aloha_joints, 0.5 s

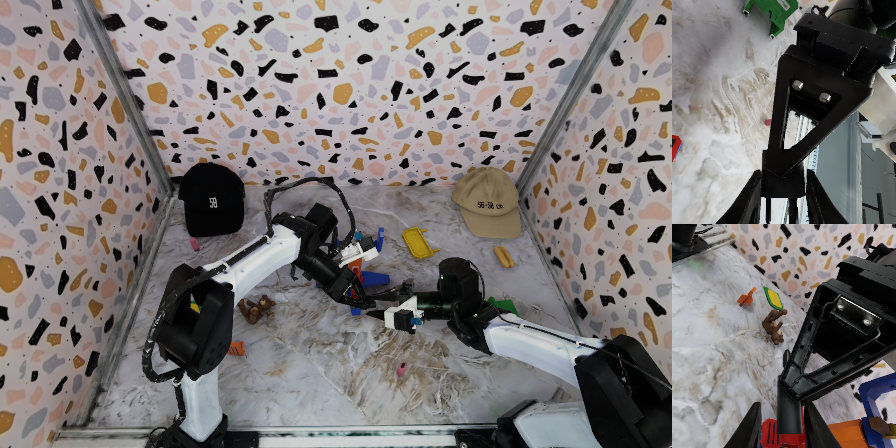R joints 28 78 31 22 -52 -64, 238 -31 163, 14 95 -26, 72 8 69, 29. L joints -31 107 86 -62 55 20, 243 -6 174, -36 -74 -57, -66 -23 71, 31. Camera -139 70 867, 65 -3 -76, -2 -100 3
[-0.542, 1.870, 1.509, -1.083, 0.955, 0.346, 0.34, 0.485, 1.364, 0.547, 0.378, -0.904, -1.121, 0.32]

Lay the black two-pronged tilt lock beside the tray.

[-0.542, 1.870, 1.509, -1.083, 0.955, 0.346, 0.20, 0.486, 1.367, 0.560, 0.381, -0.898, -1.121, 0.32]
